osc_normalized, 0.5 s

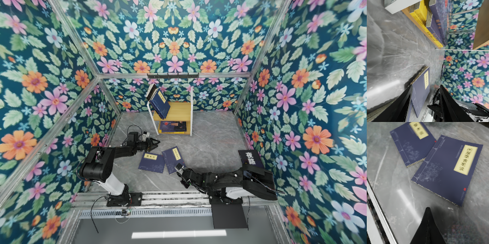R 123 -40 36, 41 54 -73, 77 -63 -3, 0. L 337 140 82, 36 -83 -44, 9 -43 90, 53. Camera -120 -48 891, 64 -1 -77, -2 -100 0

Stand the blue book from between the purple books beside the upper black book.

[0.000, 0.000, 0.000, 0.000, 0.000, 0.000, 1.00, -0.053, 0.063, -0.026, -0.007, 0.029, -0.186, -0.10]
